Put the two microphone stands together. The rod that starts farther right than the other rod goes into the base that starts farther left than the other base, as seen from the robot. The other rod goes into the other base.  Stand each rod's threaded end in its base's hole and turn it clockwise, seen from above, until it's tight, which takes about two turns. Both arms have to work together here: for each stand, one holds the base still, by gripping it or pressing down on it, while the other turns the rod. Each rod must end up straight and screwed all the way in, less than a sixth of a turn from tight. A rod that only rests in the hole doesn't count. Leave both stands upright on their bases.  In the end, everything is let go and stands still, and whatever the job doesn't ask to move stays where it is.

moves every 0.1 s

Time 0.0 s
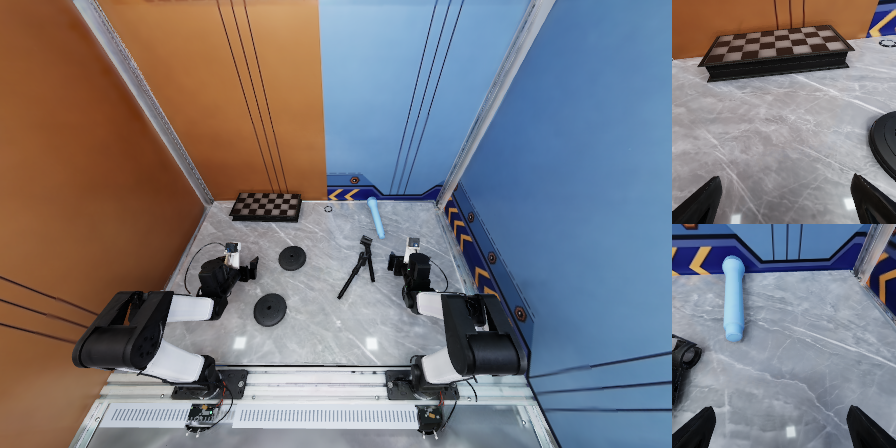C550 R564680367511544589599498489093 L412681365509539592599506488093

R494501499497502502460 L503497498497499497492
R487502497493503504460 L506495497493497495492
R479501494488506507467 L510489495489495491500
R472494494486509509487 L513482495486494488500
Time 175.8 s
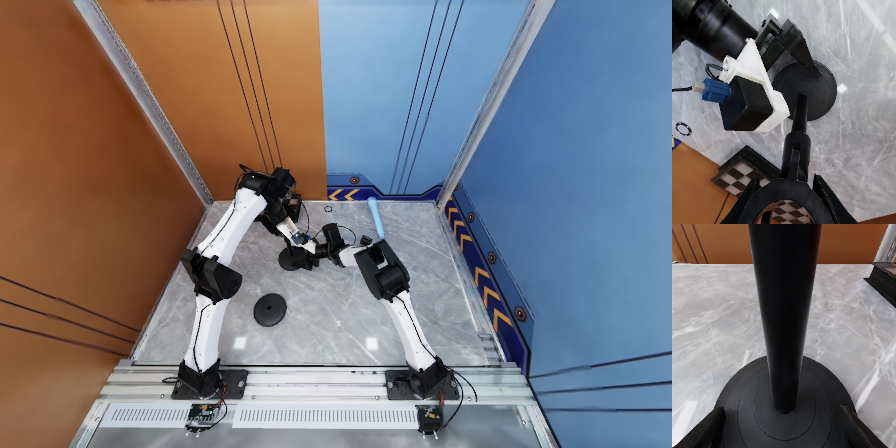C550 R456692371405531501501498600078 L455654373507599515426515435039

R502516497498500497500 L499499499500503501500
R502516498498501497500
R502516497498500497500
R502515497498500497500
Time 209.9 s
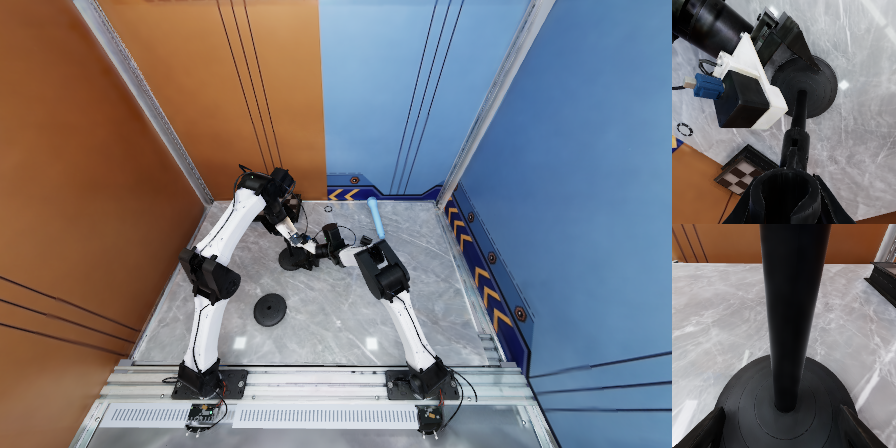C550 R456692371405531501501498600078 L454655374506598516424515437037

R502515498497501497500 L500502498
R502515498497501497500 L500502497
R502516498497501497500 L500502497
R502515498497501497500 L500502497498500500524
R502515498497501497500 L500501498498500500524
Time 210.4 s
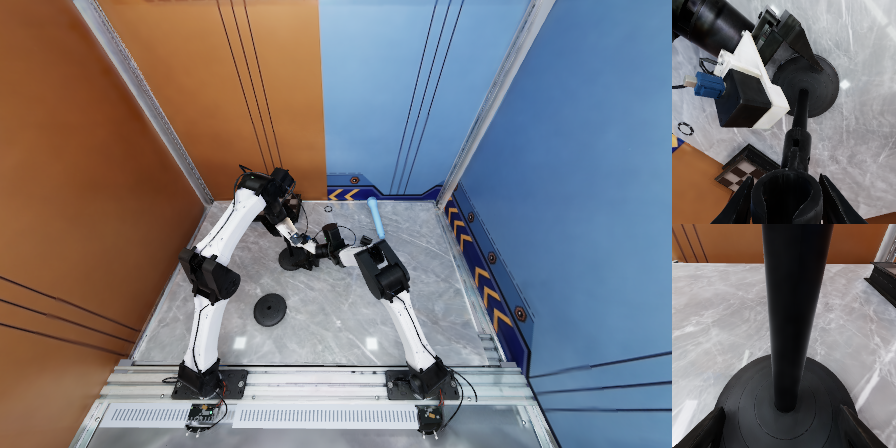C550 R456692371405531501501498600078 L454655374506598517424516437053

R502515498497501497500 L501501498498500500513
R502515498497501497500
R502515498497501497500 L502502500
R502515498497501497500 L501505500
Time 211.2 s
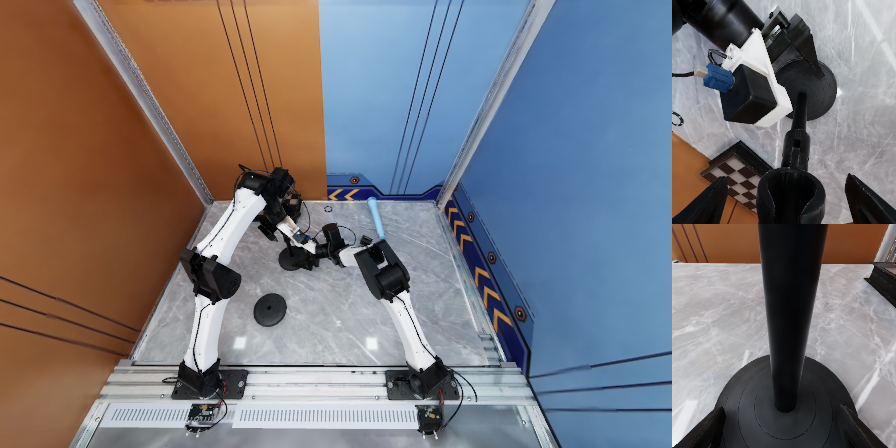C550 R456692371405531501501498600078 L454655374506599516438516423085

R502515498497501497500 L501502500495436489500
R502516498497501497500 L500502500495429488500
R502515498497501497500 L501502499494426487500
R502515498497501497500 L500502499494425487500
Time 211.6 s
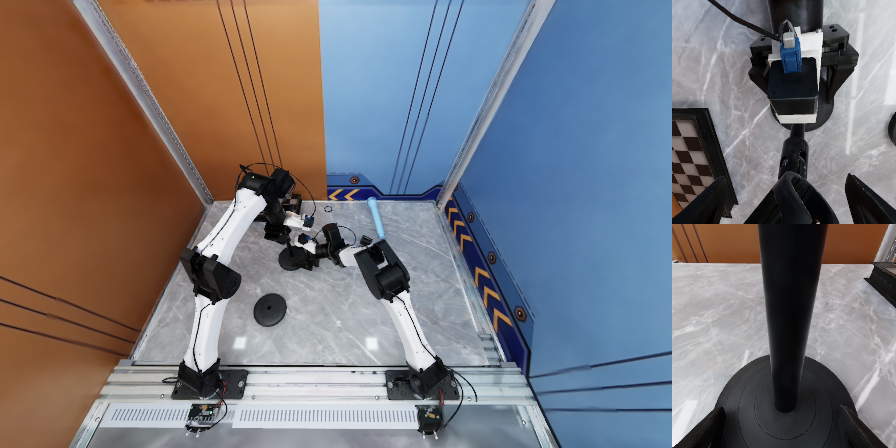C550 R456692371405531501501498600078 L454655373506599514499514401085

R502515498497501497500 L501499500495424487500
R502515498497501497500 L501498500495424487500
R502516498497501497500 L500498500495423487500
R502515498497501497500 L500498501496423487500
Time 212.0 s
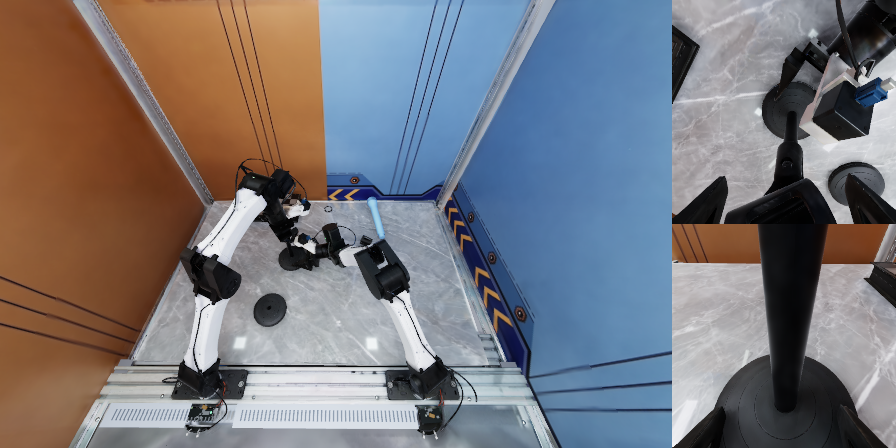C550 R456692371405531501501498600078 L455656373507599513566506425085

R502515498497501497500 L500498501496423487500
R502515498497501497500 L500497501496423488500
R502516498497501497500 L501494503497423488500
R502515498497501497500 L501493504498422488500
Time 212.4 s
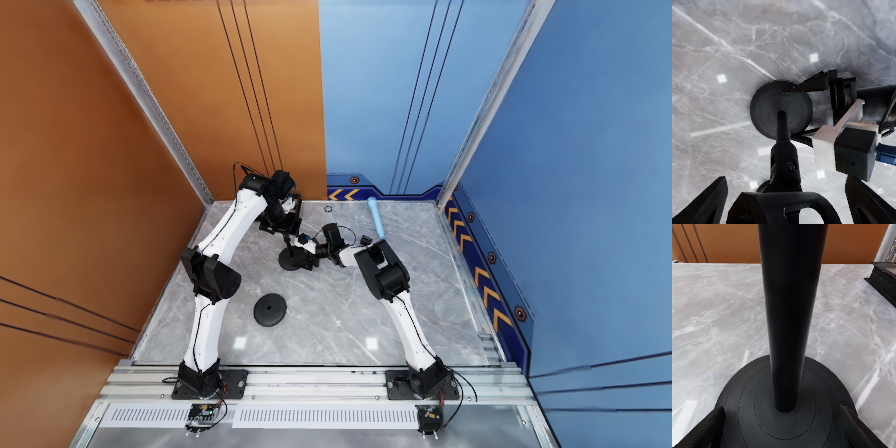C550 R456692371405531501501498600078 L454656373507599512599494488085

R502515498497501497500 L500494504498422488500
R502515498497501497500 L499496503497423488500
R502516498497501497500 L499497503498437490472
R502516498497501497500 L499496503499451493472
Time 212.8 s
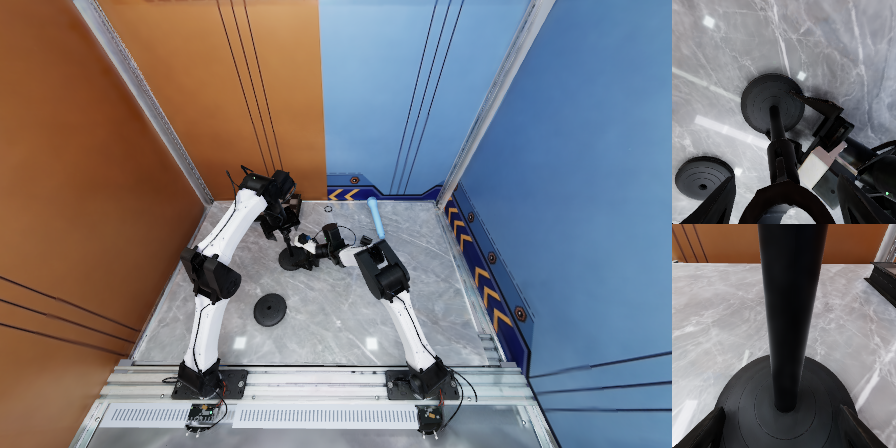C550 R456692371405531501501498600078 L454657373507599512584487553066

R502515498497501497500 L499494504501469496470
R502515498497501497500 L499493504503482498485
R502515498497501497500 L498493504503491499491
R502515498497501497500 L498495504503495500500
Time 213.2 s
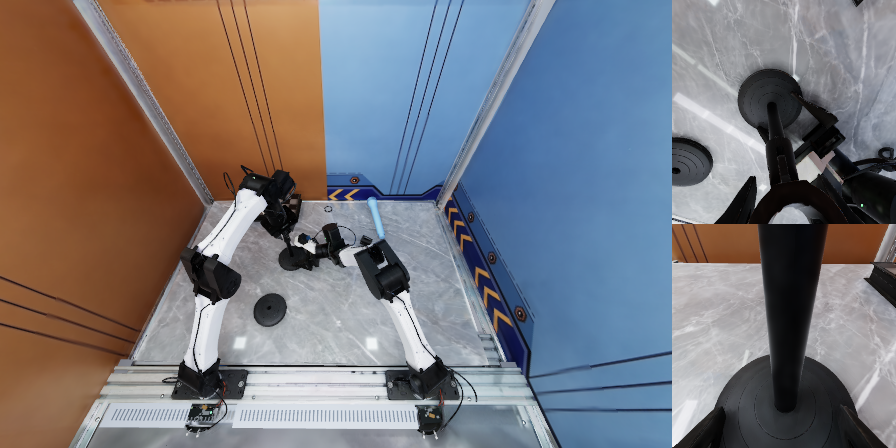C550 R456692371405531501501498600078 L455656373508599512572486568043

R502515498497501497500 L498495504503497500500
R502515498497501497500 L498495504503498501500
R502516498497501497500 L498495504504505501500
R502515498497501497500 L498495503504511502500
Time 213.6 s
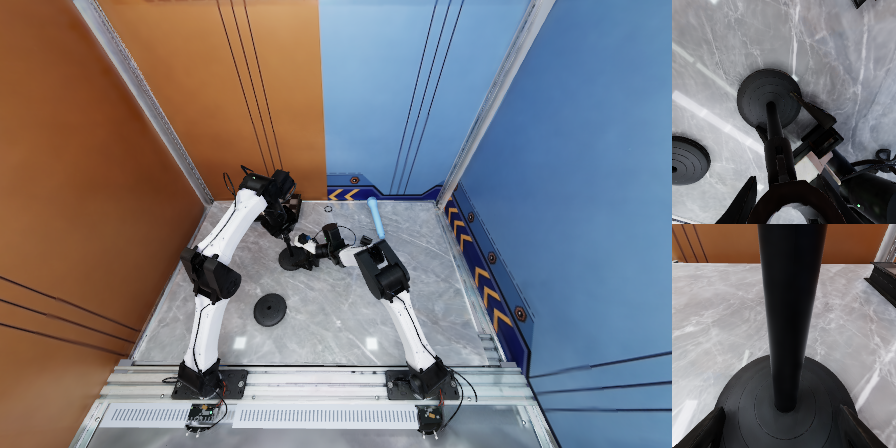C550 R456692371405531501501498600078 L455656373508599513571485569043

R502515498497501497500 L498495503504516503494
R502515498497501497500 L497495501504520504494
R502516498497501497500 L497495501505535507500
R502515498497501497500 L497495501506548509500
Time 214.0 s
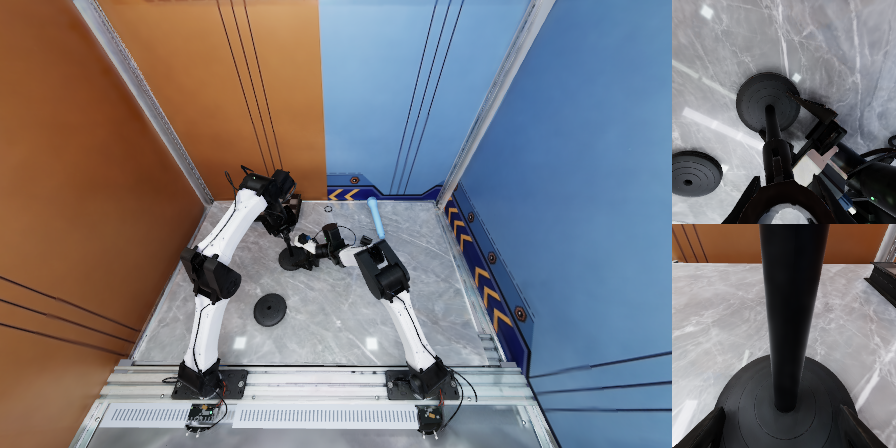C550 R456692371405531501501498600078 L455656374509599513584486552037

R502516498497501497500 L497495501507559510500
R502515498497501497500 L497495501507565511500
R502515498497501497500 L497495501506549509500
R502515498497501497500 L497495501505532506500
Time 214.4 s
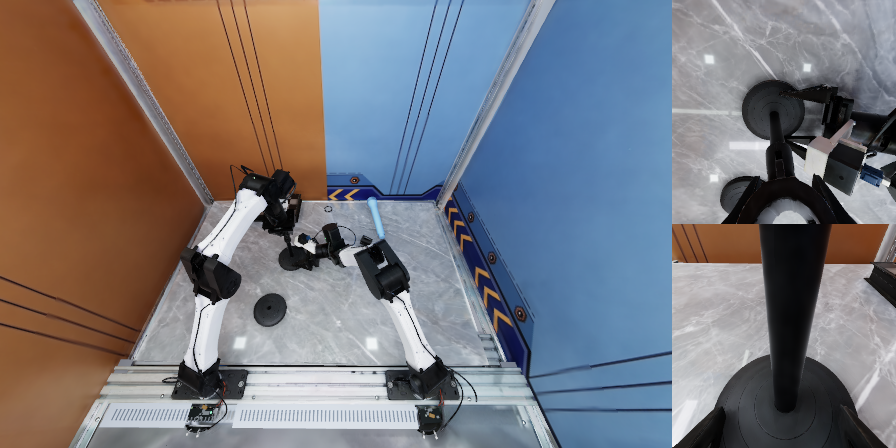C550 R456692371405531501501498600078 L455656373509599513599491505037

R502515498497501497500 L497495501504518504500
R502515498497501497500 L497495501503510503500
R502515498497501497500 L497495501503507502500
R502515498497501497500 L497495501503505502500
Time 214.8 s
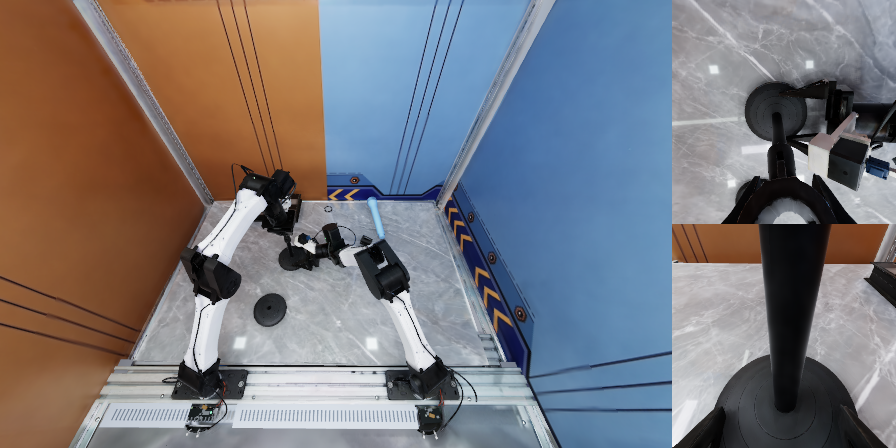C550 R456692371405531501501498600078 L455656373508599513600493494037

R502515498497501497500 L498495501502503501500
R502516498497501497500 L499494501
R501515498497501497500 L499494501
R502515498497501497500 L500494500
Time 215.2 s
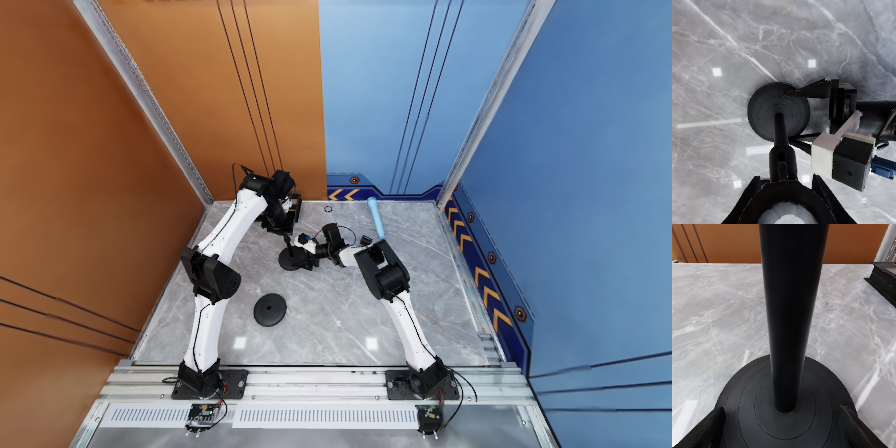C550 R456692371405531501501498600078 L455656374507599513599494491037

R502515498497501497500 L500494500
R502515498497501497500 L500496500
R502515498497501497500
R502515498497501497500
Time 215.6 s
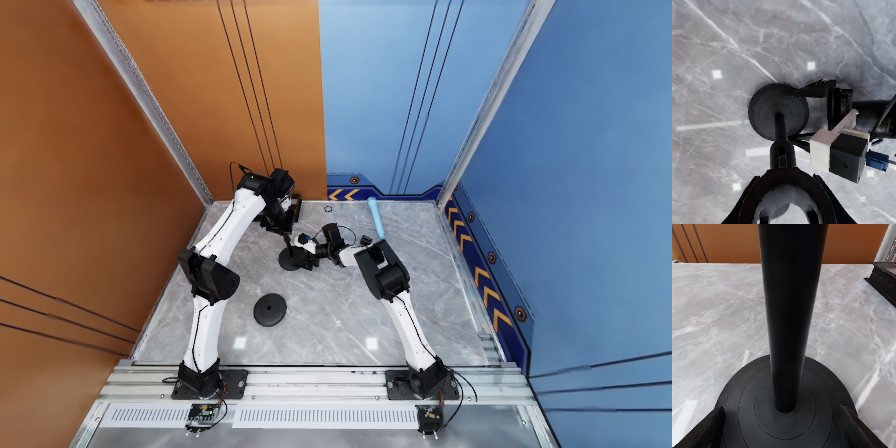C550 R456692371405531501501498600078 L455655373508599515599493491037

R502515498497501497500
R502515498497501497500
R502516498497501497500
R502515498497501497500
R501515498497501497500
R502515498497501497500
R502515498497501497500
R502515498497501497500
R502515498497501497500 L501501500501514503500
R502515498497501497500 L500501500502529505500
R502515498497501497500 L500501500503542507500
R502515498497501497500 L500502500504550508500
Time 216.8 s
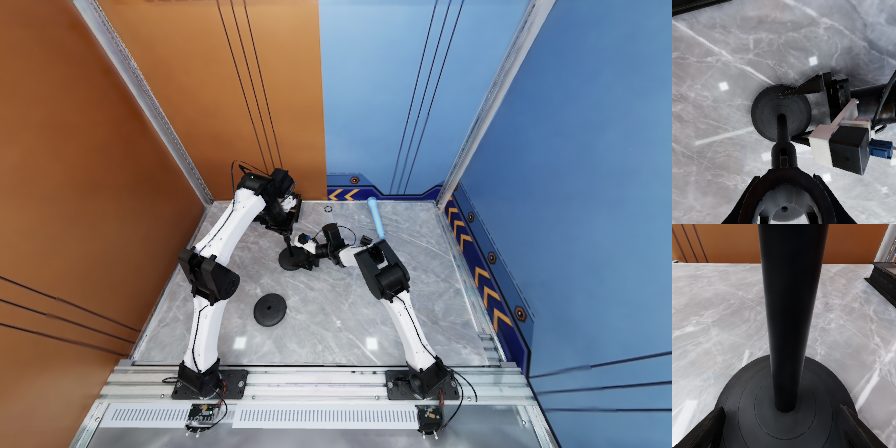C550 R456692371405531501501498600078 L455655373508599515595497469037

R502516498497501497500 L500502500504553509500
R502515498497501497500 L500502500504555509500
R502515498497501497500 L500500499503541507500
R502515498497501497500 L500500499502526505500
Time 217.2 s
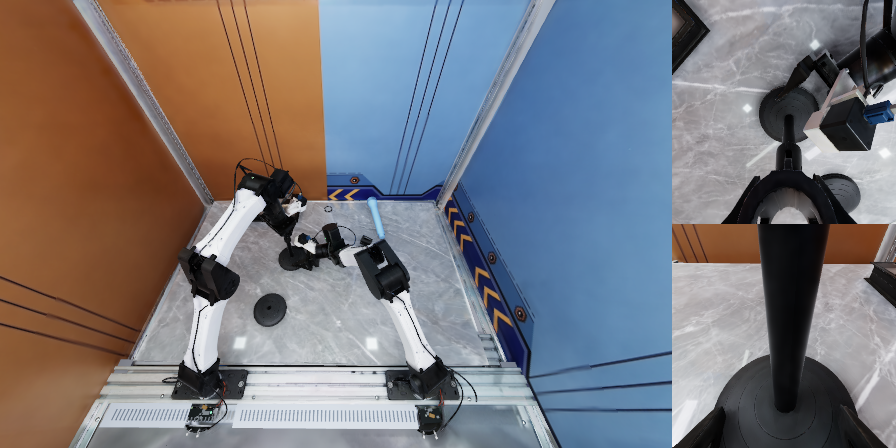C550 R456692371405531501501498600078 L455655373508599515574504433037

R502515498497501497500 L500500499501514503500
R502515498497501497500 L500500499500508502500
R502515498497501497500 L500500499500505501500
R502515498497501497500 L500500499500504501500
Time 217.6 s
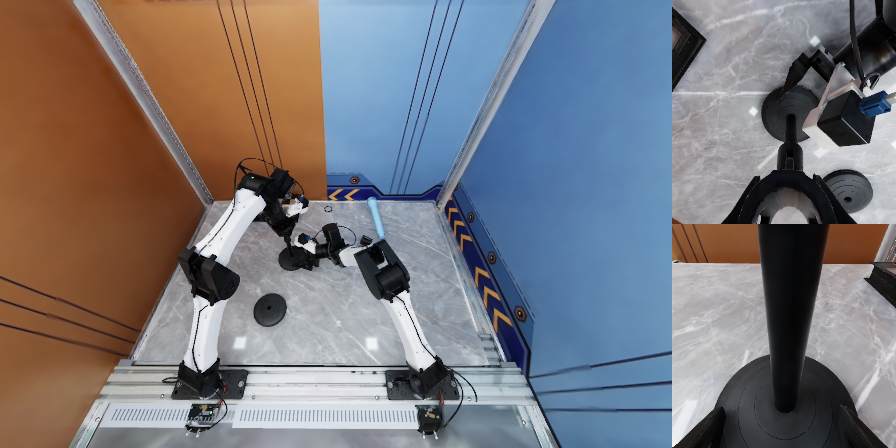C550 R456692371405531501501498600078 L455655374508599515567506426037

R502515498497501497500
R502515498497501497500
R502515498497501497500
R501515498497501497500
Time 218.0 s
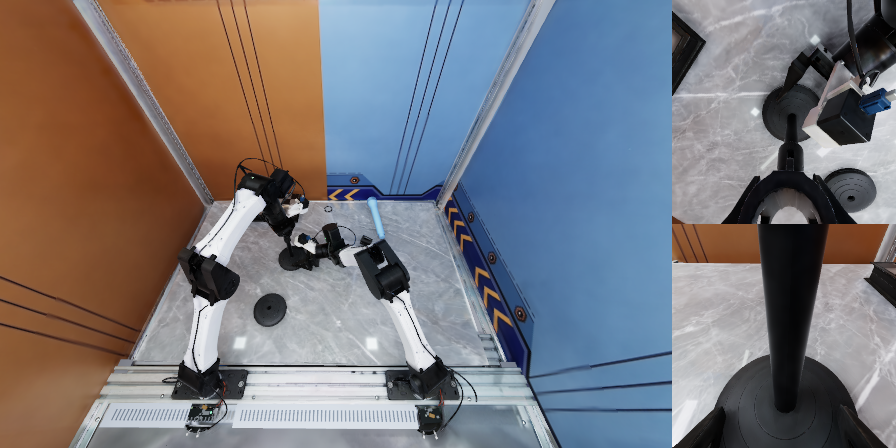C550 R456692371405531501501498600078 L455655374507599515565507424037

R502515498497501497500
R502516498497501497500
R502515498497501497500
R502515498497501497500 L500500499500514502500
R502515498497501497500 L500500499502529505500
R502515498497501497500 L500500500503542507500
R502515498497501497500 L501501500503548508500
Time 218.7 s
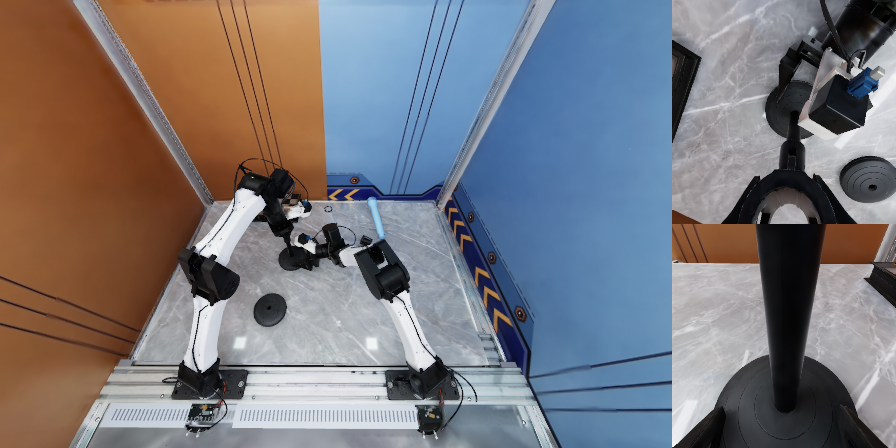C550 R456692371405531501501498600078 L454655373507599515544510411037

R502515498497501497500 L500501500504551508500
R502515498497501497500 L501501500504553508500
R502515498497501497500 L501501500503539506500
R502515498497501497500 L501500501502525504500
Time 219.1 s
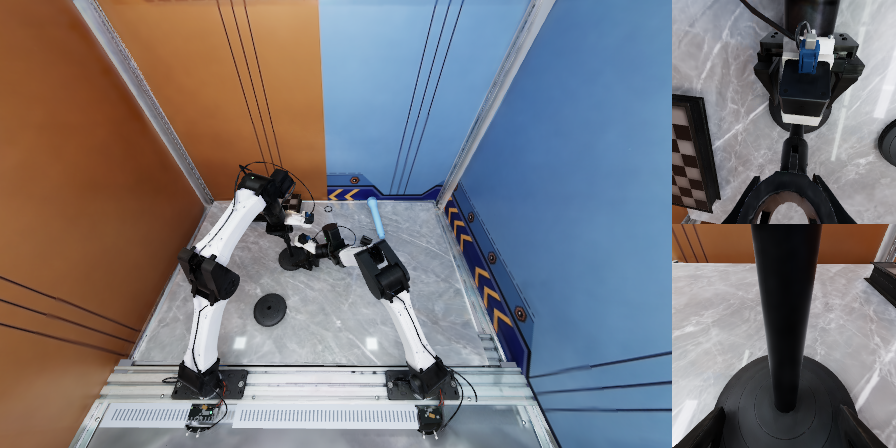C550 R456692371405531501501498600078 L454655373506599514501514401037

R502515498497501497500 L501500501501513502500
R502516498497501497500 L501500501501506500500
R502515498497501497500 L501501500500503500500
R502515498497501497500
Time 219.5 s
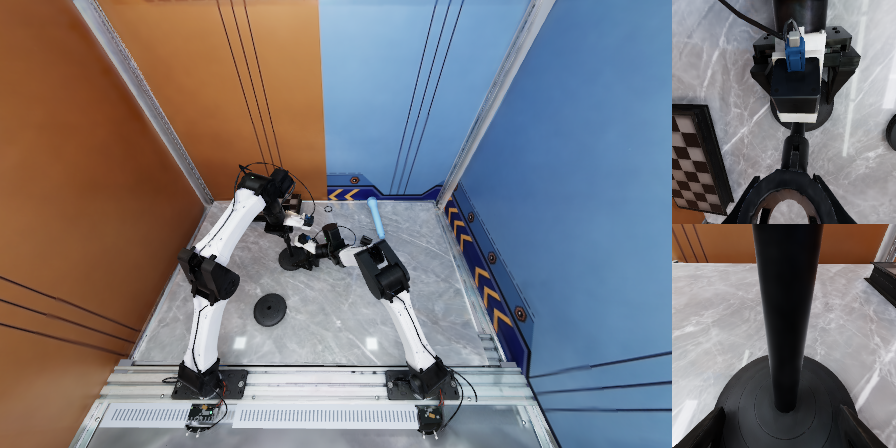C550 R456692371405531501501498600078 L454655373506599515493515401037

R502515498497501497500
R502515498497501497500
R502515498497501497500
R502515498497501497500
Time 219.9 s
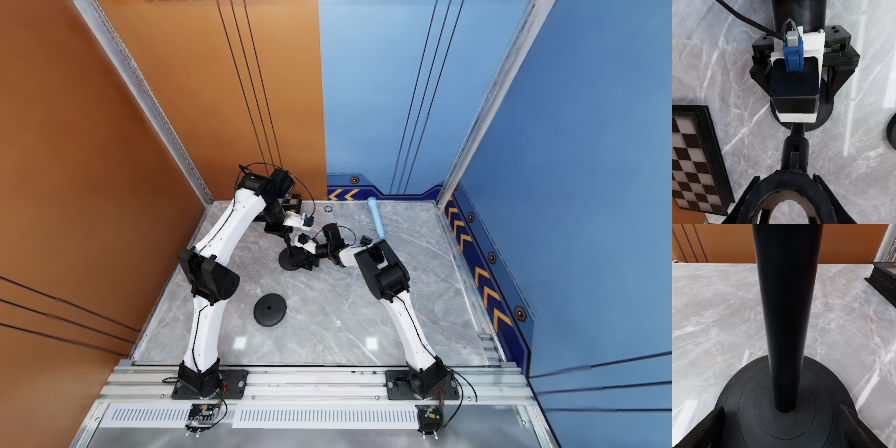C550 R456692371405531501501498600078 L454655373506599515493515401037

R502515498497501497500
R502515498497501497500
R502516498497501497500
R502516498497501497500
R502515498497501497500 L501500500501515502500
R502515498497501497500 L501500500502529504500
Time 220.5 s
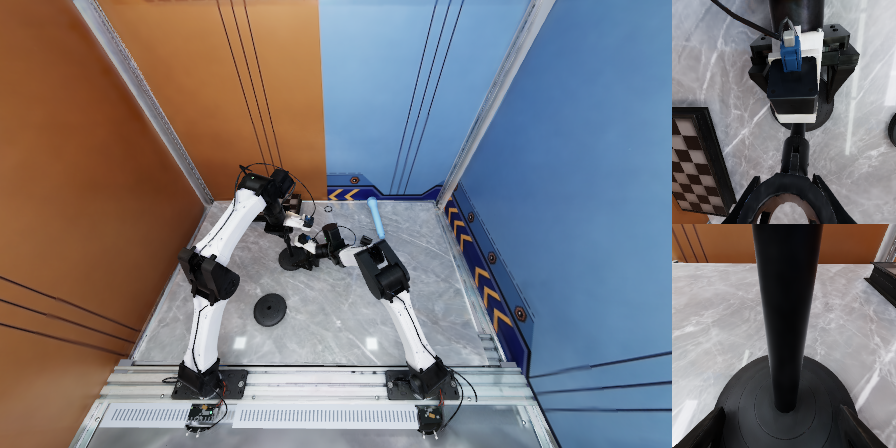C550 R456692371405531501501498600078 L454656373506599515487515402037

R502515498497501497500 L501500500503542506500
R501515498497501497500 L501500500503548507500
R502516498497501497500 L501499499503552508500
R502515498497501497500 L501499499504554508500
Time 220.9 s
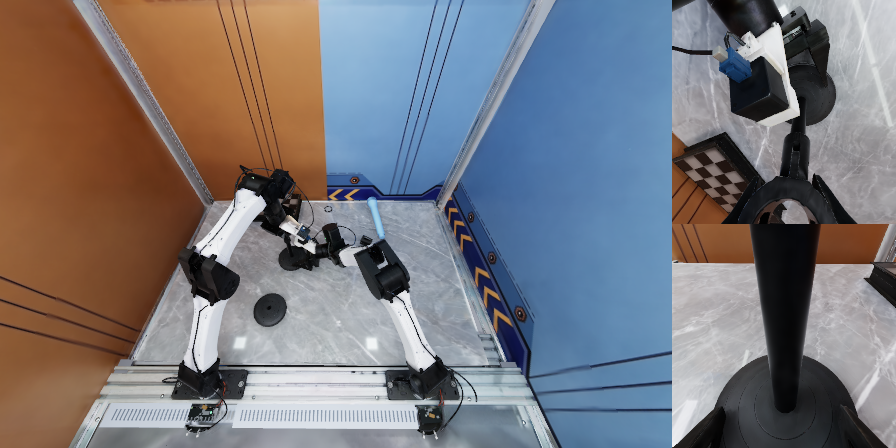C550 R456692371405531501501498600078 L454656373506599515446516417037

R502516498497501497500 L501499499503540506500
R502515498497501497500 L501499499501525504500
R502515498497501497500 L501498499501513502500
R502515498497501497500 L501497499500507500500
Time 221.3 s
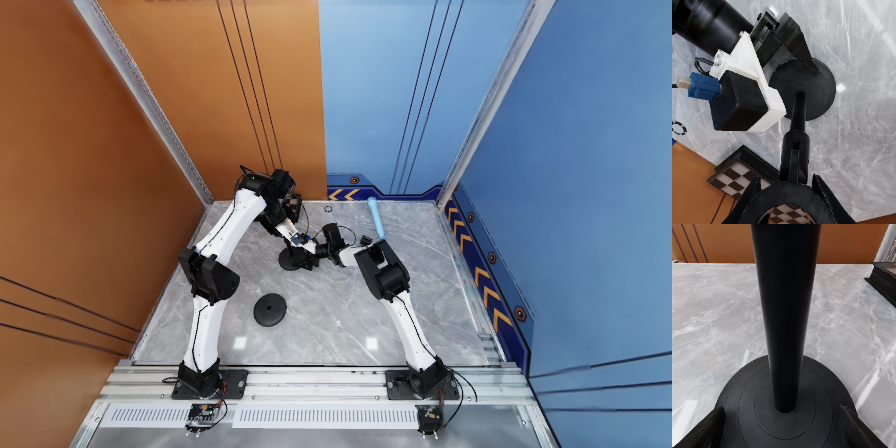C550 R456692371405531501501498600078 L454656373506599515426515434037

R502515498497501497500 L500498499500504500500
R502515498497501497500 L500498499
R501515498497501497500 L501498499
R501515498497501497500 L501498499
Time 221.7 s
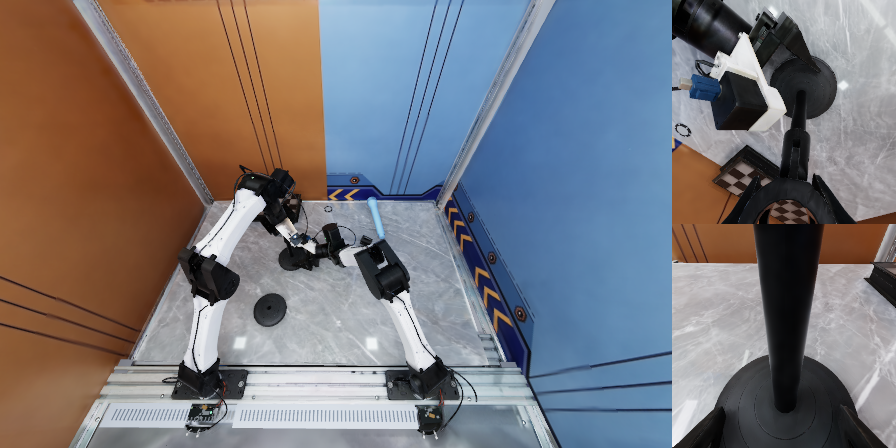C550 R456692371405531501501498600078 L454655374506599516424515436037

R502515498497501497500
R502515498497501497500
R502515498497501497500
R501516498497501497500
R502516498497501497500
R502515498497501497500
R502515498497501497500
R502515498497501497500 L500501500500500500523
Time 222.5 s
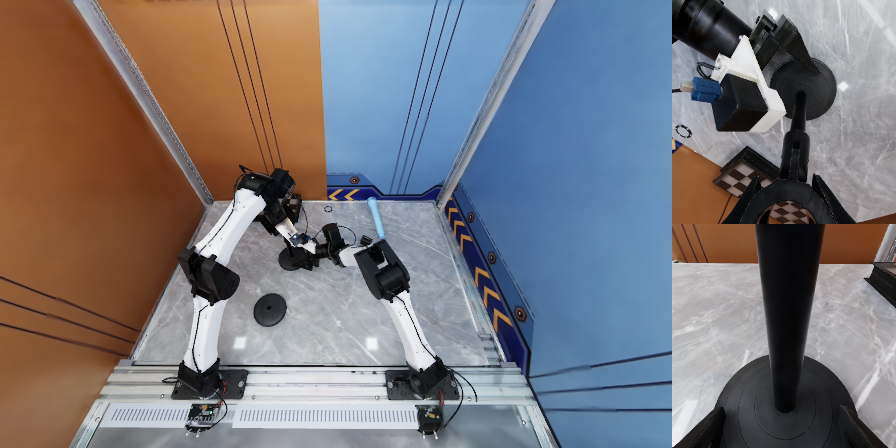C550 R456692371405531501501498600078 L454655373507599515424515436042

R502516498497501497500 L500501500500500500523
R502515498497501497500 L500501500500500500513
R502515498497501497500
R502515498497501497500
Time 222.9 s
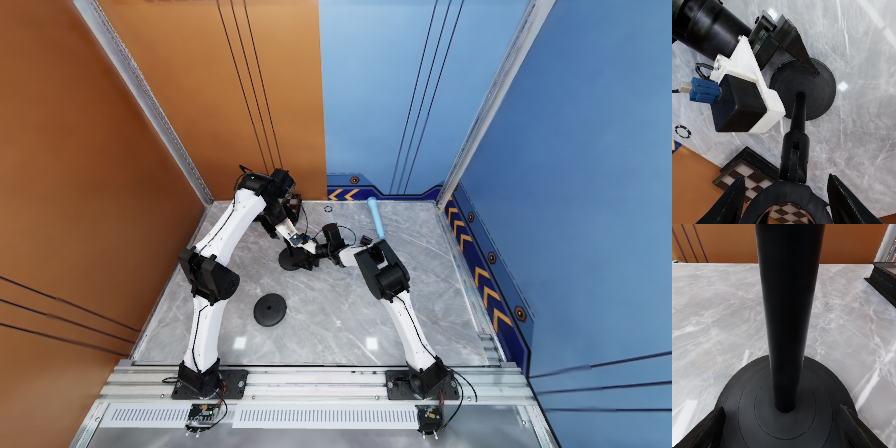C550 R456692371405531501501498600078 L454656373507599515424515436059

R502516498497501497500
R502515498497501497500 L500499501500492499526
R502515498497501497500 L501498501499484497526
R502515498497501497500 L501498501498462494514
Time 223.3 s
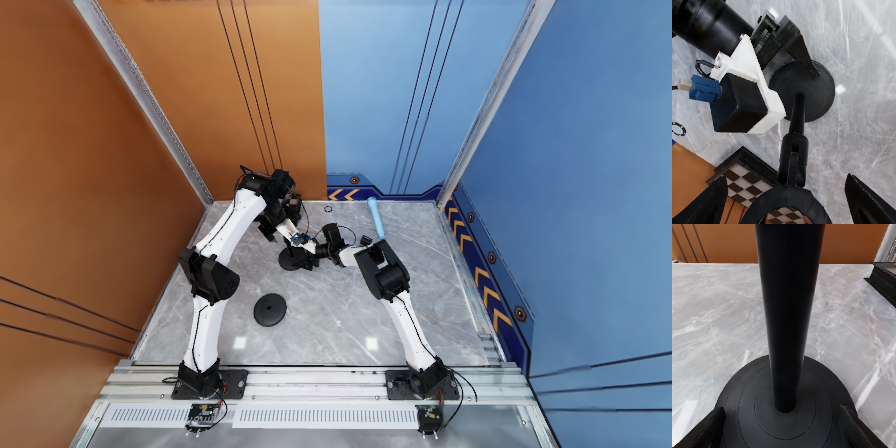C550 R456692371405531501501498600078 L454656373506599515430515430085

R502515498497501497500 L501498502497442491500
R502515498497501497500 L500499501495428488500
R502515498497501497500 L500499502495420487500
R502515498497501497500 L500499502494417486500
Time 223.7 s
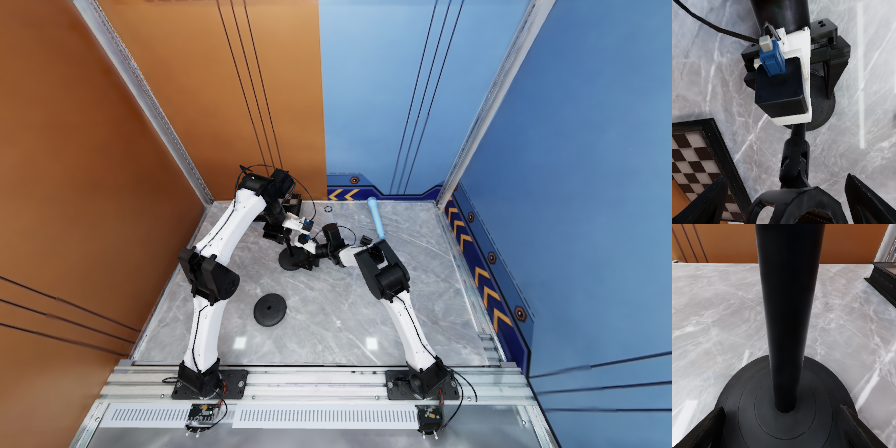C550 R456692371405531501501498600078 L455656373507599515487515402085

R501515498497501497500 L500499501494415486500
R501515498497501497500 L500499501494414486500
R502515498497501497500 L500499501494413486500
R502515498497501497500 L500499501494413486500
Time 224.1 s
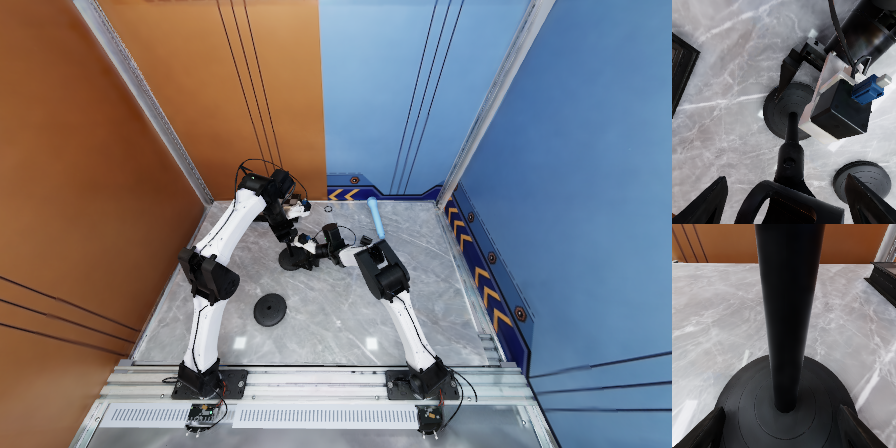C550 R456692371405531501501498600078 L455656373507599514563506423085

R502515498497501497500 L500499501494413486500
R502515498497501497500 L500499502494413486500
R502515498497501497500 L499499502494413486500
R502515498497501497500 L499499502494413487500
